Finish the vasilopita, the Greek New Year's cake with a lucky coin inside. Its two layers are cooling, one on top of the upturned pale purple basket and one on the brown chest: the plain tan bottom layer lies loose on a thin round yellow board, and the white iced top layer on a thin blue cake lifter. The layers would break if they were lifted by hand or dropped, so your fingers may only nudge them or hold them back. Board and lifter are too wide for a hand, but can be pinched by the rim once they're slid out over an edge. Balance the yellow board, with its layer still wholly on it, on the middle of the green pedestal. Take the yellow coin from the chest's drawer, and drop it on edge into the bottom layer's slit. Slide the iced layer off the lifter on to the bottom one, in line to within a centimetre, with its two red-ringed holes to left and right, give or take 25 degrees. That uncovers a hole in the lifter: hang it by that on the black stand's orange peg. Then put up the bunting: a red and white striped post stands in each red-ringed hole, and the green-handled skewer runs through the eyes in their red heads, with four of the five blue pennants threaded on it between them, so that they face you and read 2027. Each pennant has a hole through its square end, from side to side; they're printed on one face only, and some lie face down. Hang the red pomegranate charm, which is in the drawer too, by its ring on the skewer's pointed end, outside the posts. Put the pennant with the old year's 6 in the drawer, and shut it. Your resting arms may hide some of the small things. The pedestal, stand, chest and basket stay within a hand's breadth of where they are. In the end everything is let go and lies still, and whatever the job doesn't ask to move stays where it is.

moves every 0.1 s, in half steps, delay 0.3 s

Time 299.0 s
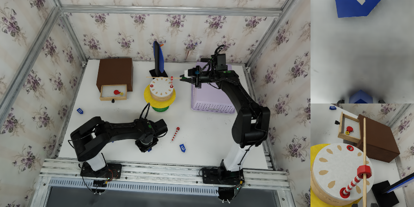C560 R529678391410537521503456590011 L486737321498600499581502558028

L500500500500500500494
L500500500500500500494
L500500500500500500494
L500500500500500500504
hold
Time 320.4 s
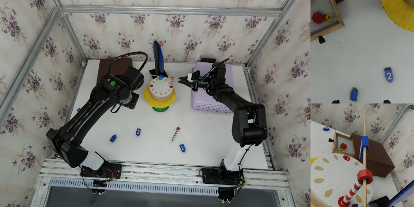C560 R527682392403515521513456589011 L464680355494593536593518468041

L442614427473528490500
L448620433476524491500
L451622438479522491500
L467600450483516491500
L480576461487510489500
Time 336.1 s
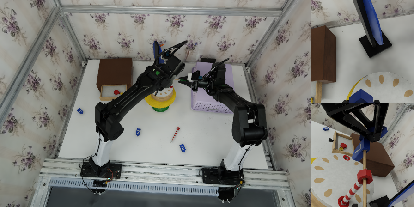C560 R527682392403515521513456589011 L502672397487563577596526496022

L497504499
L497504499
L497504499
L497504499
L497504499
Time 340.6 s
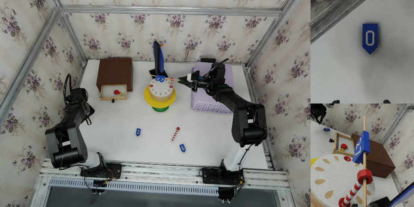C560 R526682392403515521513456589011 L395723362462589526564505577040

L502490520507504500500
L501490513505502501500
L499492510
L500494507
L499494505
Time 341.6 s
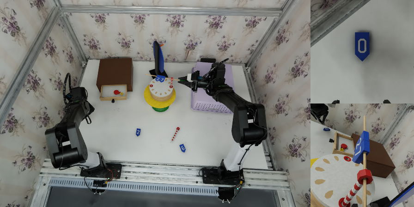C560 R527682392403515521513456589011 L394722365462587531565502576040

L462522550506506503500
L449536559505504501500
L445542557505502501500
L456540544505502501500
L466538533505502501500
L477538520
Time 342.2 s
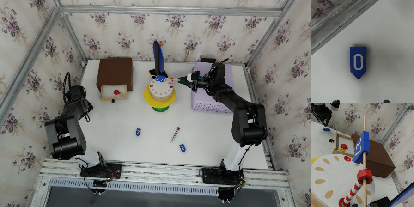C560 R527682392403515521513456589011 L390727370462587531566502575040

L484538512502500499500
L490526503
L495520496498498497500
L498512492
L498512492
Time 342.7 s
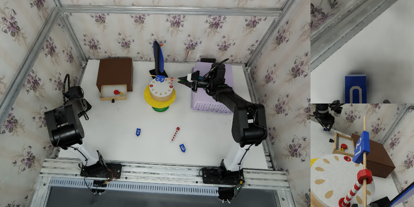C560 R527682392403515521513456589011 L385735376461587532566502575040

L498512492
L498512492
L498510492
L499508494
L501506495
L501504495
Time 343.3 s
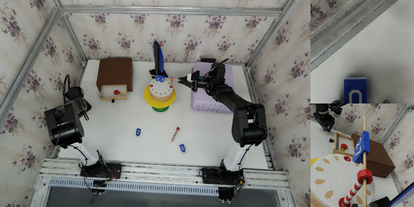C560 R527682392403515521513456589011 L384735376462587532566501575040

L501504495
L501504495
L502504496
L502504496
L502504496
L501504497
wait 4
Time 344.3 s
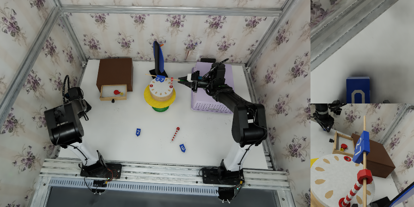C560 R527682392403515521513456589011 L384736375462587531566501575040

L500500500500500500494
L500500500500500500494
L500500500500500500488
L500500500500500500488
L500500500500500500488
L500500500500500500488
L500500500500500500488
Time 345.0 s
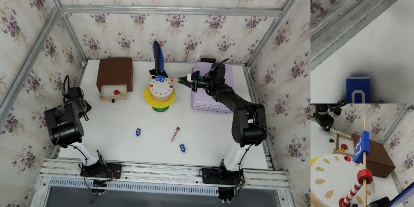C560 R527682392403515521513456589011 L384736375462587531566501575028

L500500500500500500494
L500500500500500500494
L500500500500500500494
L500500500500500500504
hold
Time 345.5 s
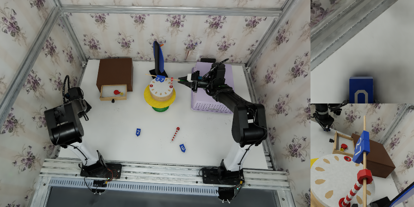C560 R527682392403515521513456589011 L384736375462587531566501575021

hold
L510476485496500500500
L519450468490500499500
L535426473495506503500
L546402488503510510500
L578390508510522517500
L603390510513532523500
L619392510512536525500
L619394503513536527500
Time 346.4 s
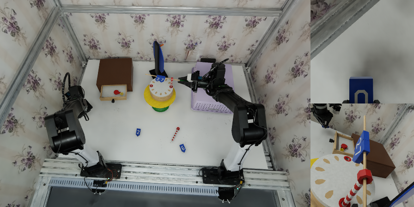C560 R527682392403515521513456589011 L390728372463587532569503572021

L617398502511536528500
L615394503513536527500
L615384512518536527500
L616376517522536527500
L617374518522536527500
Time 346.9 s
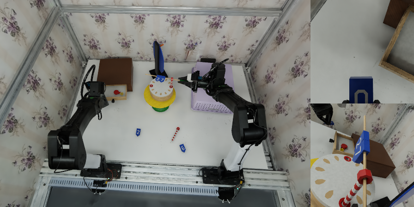C560 R527682392403515521513456589011 L418710376465579550587508548022

L617376516522538527500
L618376517520540528500
L620386516519540529500
L614398518518538527500
L607404515517534525500
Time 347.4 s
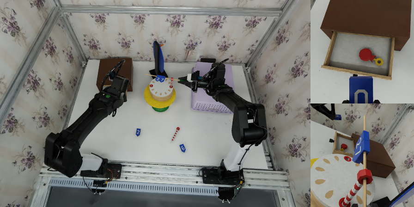C560 R527682392403515521513456589011 L447689380475568569597514521022

L580422519515526519500
L561438525514518513500
L534464531509508508500
L521476541509500504500
L523480533508498502500
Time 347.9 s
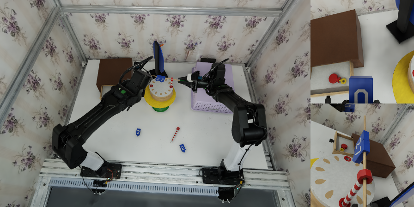C560 R527682392403515521513456589011 L474674383489559580597524496022

L527480524509500499500
L520472514511498498500
L512466509511498498500
L507464508512498498500
L504464507511498498500
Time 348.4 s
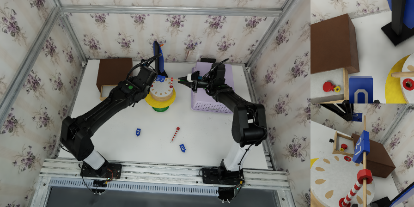C560 R527682392403515521513456589011 L477676388488560579596527495022

L503468505511498498500
L503468505511498498500
L502472503508498498500
L502478503506498499500
L501486502
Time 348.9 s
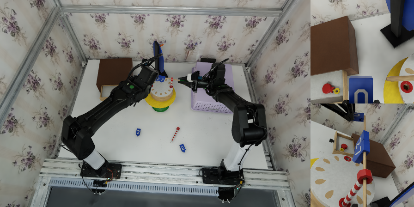C560 R527682392403515521513456589011 L478675389487558580596527495022

L500496500
hold
hold
hold
L505502497
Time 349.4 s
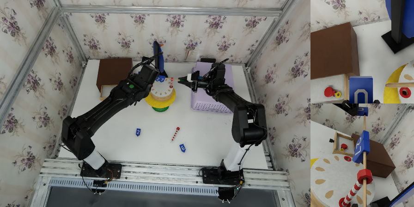C560 R527682392403515521513456589011 L479672389487556582596527497022

L512500493
L510502494
L507502496
L499506498
L497506499
L497508499
L498508501
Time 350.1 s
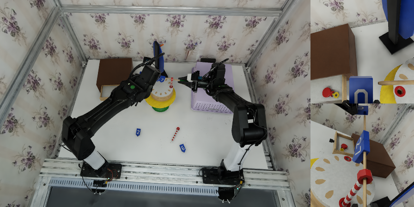C560 R527682392403515521513456589011 L481671389488555583596526496022

L498508501
L497506499
L499502498
hold
hold
hold
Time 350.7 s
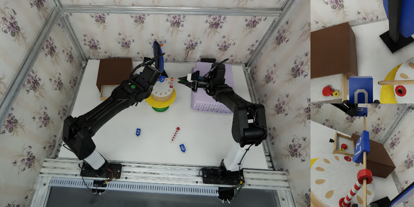C560 R527682392403515521513456589011 L480672389487556582596527497022

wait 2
L503500501
L507502500
L510502501
L512504500
L511504498
L511504498
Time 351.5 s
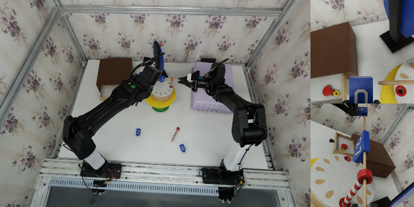C560 R527682392403515521513456589011 L481672389487556582596527497022

L508502498
L506502499
hold
hold
hold
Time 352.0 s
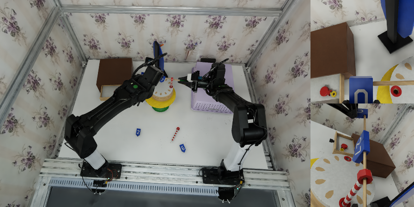C560 R527682392403515521513456589011 L482672389487556582596527497022

hold
L511506498
L520508498500498500500
L531512498
L536514498
L536516498
L535516496
L536516495
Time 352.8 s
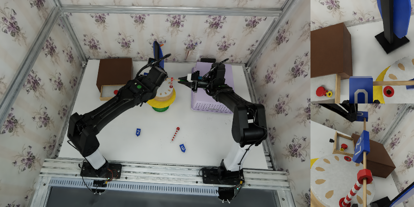C560 R527682392403515521513456589011 L487673388487556582596527497022

L536516495
L537516497
L536516498498500501500
L522512499
L506508499
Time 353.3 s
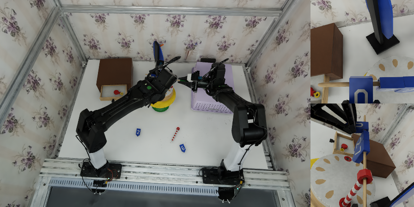C560 R527682392403515521512456589011 L496675388487555582596526497022

L497506499
L496506498
L495506499
L495506499
L496506498
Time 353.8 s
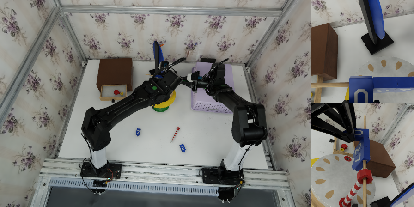C560 R527682392403515521513456589011 L500676388488555582597526497022

L496506498
L496506498
L496506498
L496506498
L496506498
L496506498
L494508497498500504520
L490510494497500506520
L492492482496498505513
L499470470
L507460468501500495500
R500500500 L514454471505500488500
L501482462499500482500
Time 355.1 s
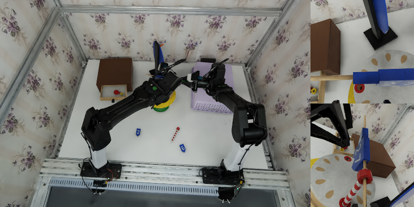C560 R527682392403515521513456589011 L498678386484558580595531497040

R500498500 L489500449496498477500
L469532418489500472500
L463556395482502469500
L459570385477502467500
L467574385476502466500
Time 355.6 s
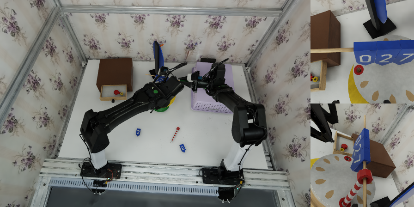C560 R527682392403515521513456589011 L496681376485562577596529496040

L468578387475500464500
L468584384473500465500
L468584384473500465500
L468586384473498465500
L469584389473498469500
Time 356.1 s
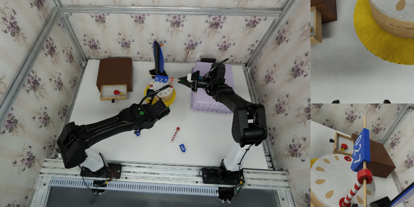C560 R527682392403515521513456589011 L484698354490574566598520492041

L471582392474500471500
L480562417480502477500
L488546438486504483500
L503520468491502484500
L512508484495502487500
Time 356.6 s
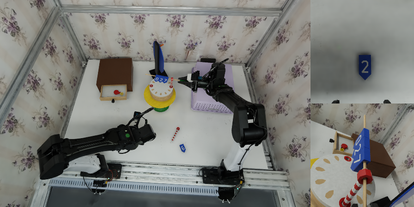C560 R527682392403515521513456589011 L472717332497584553599510489041

L515500494498500488500
L516498496498500488500
L513498495497502490500
L513498495497502490500
L511498496498502492500
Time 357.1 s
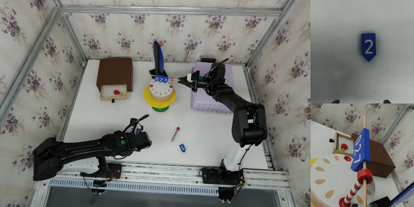C560 R527682392403515521513456589011 L469721326500586550599506489041

L507500496
L503500498
hold
hold
hold
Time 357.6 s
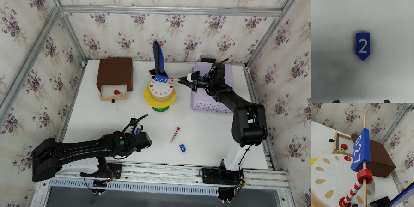C560 R527682392403515521513456589011 L471721326504587549599502488041

hold
L521512532504504495500
L541526564507508489500
L536542579505506493500
L528548576505504497500
L524542558503506498500
L519540542503504498500
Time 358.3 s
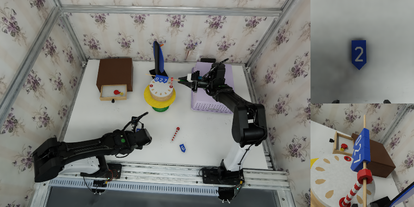C560 R527682392403515521513456589011 L473723331506586550599500489041

L511538528
L505540520500502500500
L498528513
L497518506499502503500
L498508504
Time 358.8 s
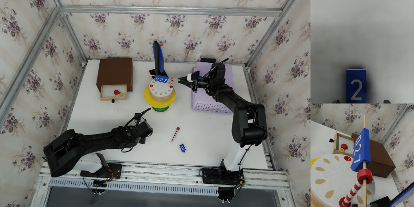C560 R527682392403515521513456589011 L474733339505587550599501489041

L499504503
L498504504
L498504504
L498506504
L498504504
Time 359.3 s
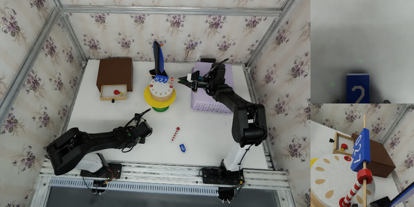C560 R527682392403515521513456589011 L474735340505587550599501489041

L499504503
L498504501
hold
hold
hold
hold
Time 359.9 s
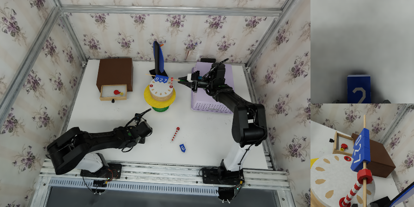C560 R527682392403515521513456589011 L474736340504587549599502488041

L500500500500498500494
L500500500500498500494
L500500500500498500488
L500500500500500500488
L500498500500500500488
L500498500500500500488
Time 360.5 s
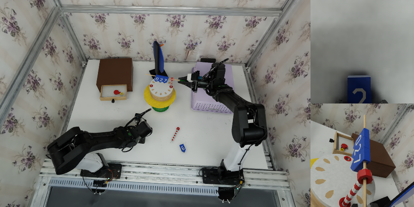C560 R527682392403515521513456589011 L474736340504587549599502488033

L500498500500500500488
L500498500500500500489
L500498500500500500494
L500498500500500500494
L500500500500500500494
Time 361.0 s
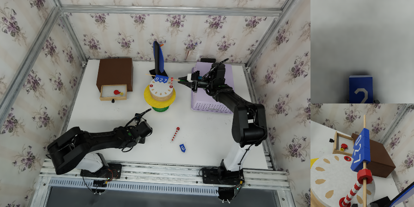C560 R527682392403515521513456589011 L474736340504587549599502488021

L500500500500500500504
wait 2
L488480486497498506500
L473460474494498513500
L477432483498500513500
L487414501506502510500
L493396541520504514500
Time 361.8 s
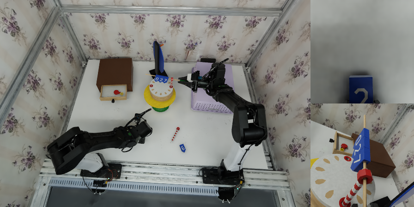C560 R527682392403515521513456589011 L473735339502588548599503489021

L492384571527504519500
L492368595534504522500
L490360607536502523500
L492364606536504526500
L492368606532504528500
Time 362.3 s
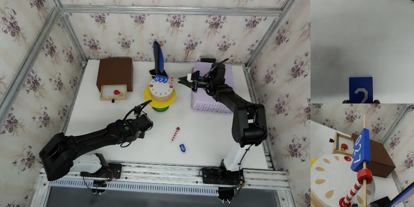C560 R527682392403515521513456589011 L473717344500584554599507488021

L492368603532502528500
L493364605534502527500
L495370600534500522500
L497378596532500519500
L501408582524498514500
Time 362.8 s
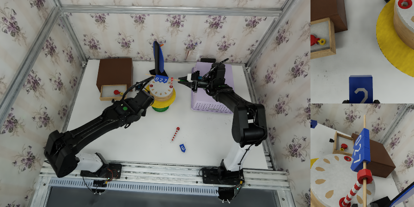C560 R527682392403515521513456589011 L474689366494570571598518491021

L507434572518498508500
L511468560514498504500
L516488556510498501500
L524494542509498499500
L531494530509498499500
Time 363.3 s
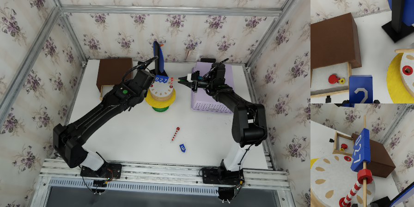C560 R527682392403515521513456589011 L475671382489559580596526495021

L525486520510500497500
L516480516510498497500
L511476512510498497500
L511476512510498497500
L510482510510498497500
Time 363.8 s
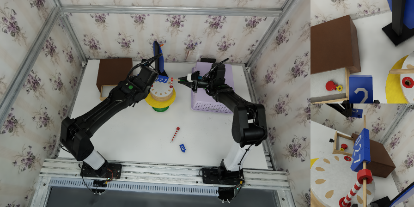C560 R527682392403515521513456589011 L478674387487559579596528495021

L509486508508498498500
L508488509508498498500
L505488509505498497500
L503490505
L501494502
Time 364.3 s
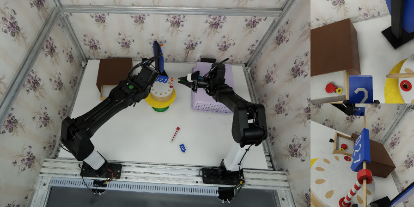C560 R527682392403515521513456589011 L478672388487558581596528496021

hold
hold
hold
L503504498
L510506497
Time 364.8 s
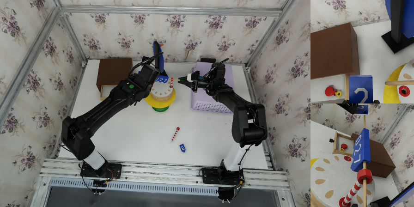C560 R527682392403515521513456589011 L479671389487556582596527497021

L512508498
L515510498
L512508500
L510504501
L509500499
L509500499
L507502500
